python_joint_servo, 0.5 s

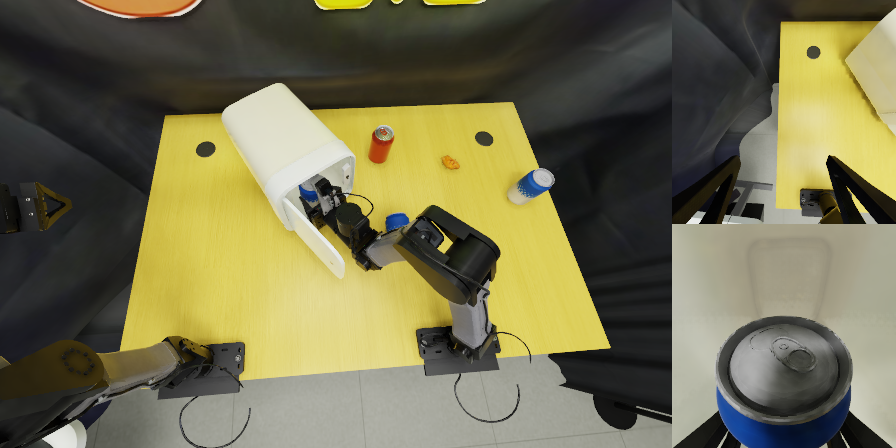R joints 43 124 49 63 8 1, 400 30 58, 81 55 -21, 56 -83 0, 66. L joints 40 89 111 -89 18 36, 272 474 311, 48 2 -87, 2 -100 -2, 92. Camera 58 7 717, 35 -5 -94, -7 -100 3
right.servo_j([0.745, 2.168, 0.860, 1.106, 0.144, 0.015])
right.gripper.move(0.066)
left.servo_j([0.694, 1.547, 1.945, -1.545, 0.311, 0.621])
left.gripper.move(0.092)

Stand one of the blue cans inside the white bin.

right.servo_j([0.746, 2.173, 0.858, 1.098, 0.150, 0.017])
right.gripper.move(0.080)
